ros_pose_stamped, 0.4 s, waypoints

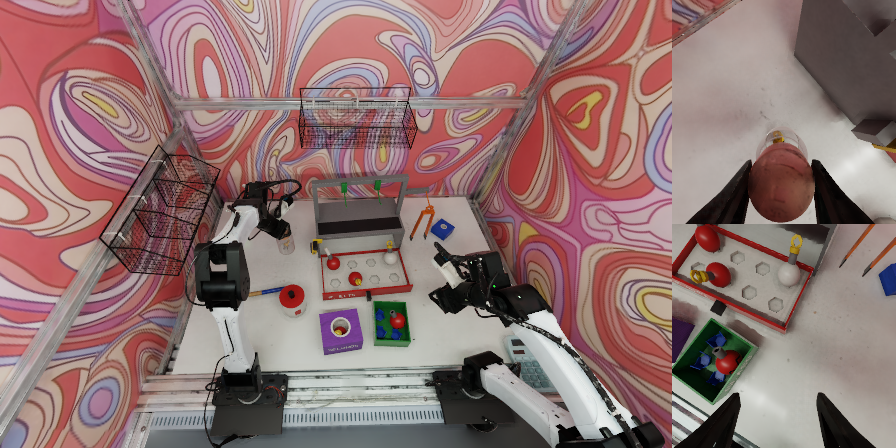R 206 -231 175, 49 27 -83, 49 -87 1, 64. L 484 254 117, 39 -29 -87, -59 -81 0, 51. Camera -140 69 891, 64 -1 -77, -2 -100 -1
right_pose: {position: {x: 0.2064, y: -0.2312, z: 0.1751}, orientation: {x: -0.924, y: -0.244, z: -0.286, w: 0.071}}
right_gripper: {position: 0.0638}
left_pose: {position: {x: 0.4842, y: 0.2540, z: 0.1171}, orientation: {x: 0.920, y: -0.301, z: 0.238, w: 0.080}}
left_gripper: {position: 0.0511}

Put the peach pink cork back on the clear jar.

right_pose: {position: {x: 0.2064, y: -0.2312, z: 0.1751}, orientation: {x: -0.924, y: -0.244, z: -0.286, w: 0.072}}
right_gripper: {position: 0.0646}
left_pose: {position: {x: 0.4833, y: 0.2527, z: 0.1162}, orientation: {x: 0.920, y: -0.301, z: 0.238, w: 0.082}}
left_gripper: {position: 0.0501}
